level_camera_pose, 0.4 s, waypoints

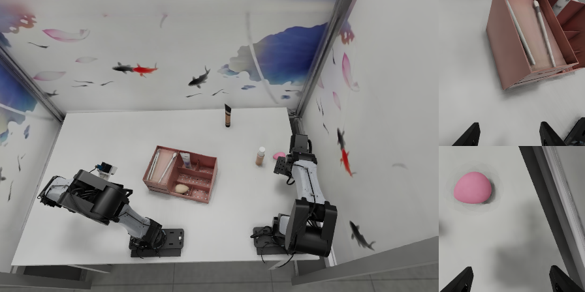R 263 913 431, 12 95 30, 93 0 -36, 77. L -372 876 346, 60 64 47, 79 -38 -49, 60. Camera 990, -2 85 52, 100 2 0
R566728358512595530593500464077 L407719336560564547579462451060

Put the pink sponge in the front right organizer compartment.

R563728380502598517600500490078
